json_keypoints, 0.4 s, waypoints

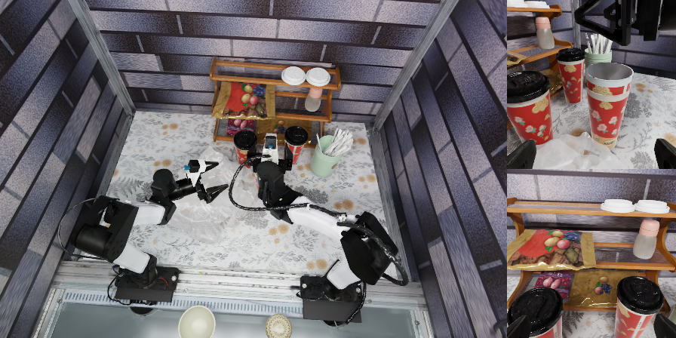R 378 -77 278, 100 -3 -9, -3 -100 4, 94. L 306 90 192, 45 -89 -2, -89 -45 2, 94. Camera -161 -34 1002, 53 1 -85, 6 -100 2
{"right": {"points": [258.7, -72.8, 289.5, 379.7, -19.8, 275.9, 376.5, -133.4, 280.7]}, "left": {"points": [252.5, 197.2, 193.8, 255.0, 64.3, 192.9, 357.3, 115.4, 190.4]}}

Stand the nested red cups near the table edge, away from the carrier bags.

{"right": {"points": [212.4, -63.9, 261.5, 335.2, -13.4, 253.3, 328.8, -128.0, 255.5]}, "left": {"points": [250.8, 198.3, 199.0, 252.3, 65.4, 198.3, 355.0, 115.8, 196.6]}}
